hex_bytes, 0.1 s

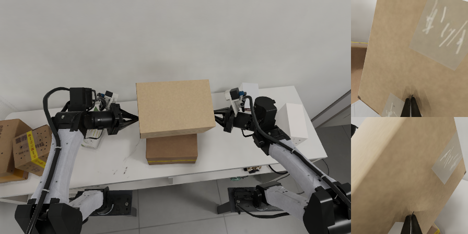R 144 682 371, -90 24 36, 43 47 77, 0. L -133 655 335, 83 47 29, 43 -88 20, 0. Camera 920, 1 89 46, 100 -2 0

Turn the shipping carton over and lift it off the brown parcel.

80783D80C7FD7F1730FFF83480481D8077FE8E4FFF
